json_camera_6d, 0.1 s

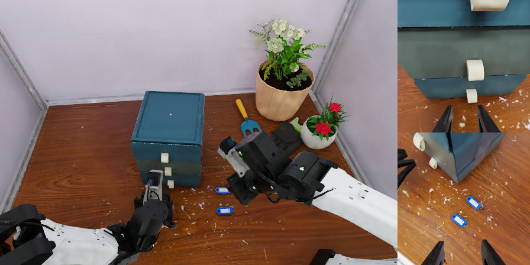R 92 128 688, -36 21 91, 77 -49 41, 38. L -108 164 779, 13 -48 87, 99 9 -9, 31. Camera 776, 0 -65 -76
{"right": {"position": [0.092, 0.128, 0.688], "rotation": [-0.529, -0.849, -0.016, 0.769, -0.487, 0.415], "gripper": 0.038}, "left": {"position": [-0.108, 0.164, 0.779], "rotation": [0.036, -0.872, -0.488, 0.991, 0.093, -0.092], "gripper": 0.031}}

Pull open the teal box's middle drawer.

{"right": {"position": [0.092, 0.128, 0.688], "rotation": [-0.528, -0.849, -0.015, 0.769, -0.486, 0.416], "gripper": 0.038}, "left": {"position": [-0.109, 0.157, 0.768], "rotation": [0.046, -0.880, -0.473, 0.997, 0.071, -0.035], "gripper": 0.052}}
